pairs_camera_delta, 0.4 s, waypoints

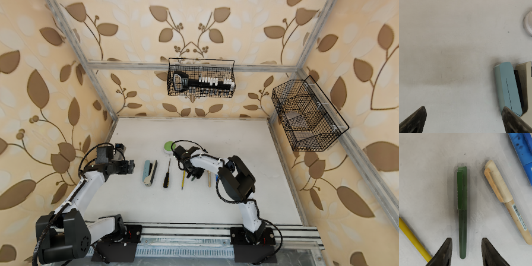R -15 223 932, 14 45 88, 83 42 -36, 36. L -396 172 878, 0 9 100, 100 2 -1, 92. Camera 902, 1 -63 -77

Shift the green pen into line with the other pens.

R: position x=-3 y=+10 z=+28 rotation rx=+0.4 ry=-0.6 rz=+0.5 grip=-1 | L: position x=+0 y=+0 z=+0 grip=+1
